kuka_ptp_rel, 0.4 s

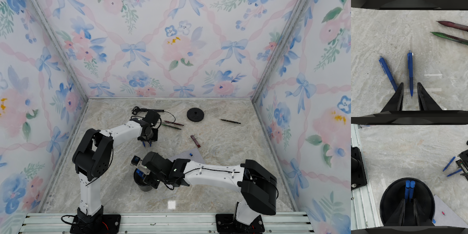R joints 68 95 64 -19 3 -2, 172 99 124, 28 58 -77, 92 -38 5, 19. L joints -29 116 81 -34 -12 -25, 416 109 43, 40 0 -92, -4 -100 -1, 28. Camera -126 -18 888, 63 -1 -78, -1 -100 1

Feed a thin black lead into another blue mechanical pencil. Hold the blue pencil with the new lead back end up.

R: PTP_REL {A1 -9.44, A2 -5.22, A3 2.38, A4 -10.99, A5 -7.16, A6 -11.92}
R: GRIP(18.9)
L: GRIP(28.0)
